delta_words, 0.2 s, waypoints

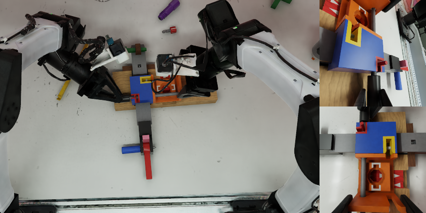R 80 774 311, -52 85 -6, -11 0 99, 64. L -71 798 282, 78 47 -41, 5 -71 -71, 16. Camera 854, 4 95 31, 100 -4 0

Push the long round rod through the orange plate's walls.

R right 0 tipaway 0 close 42 L right 9 up 4 away 3 tipaway 0 close 16
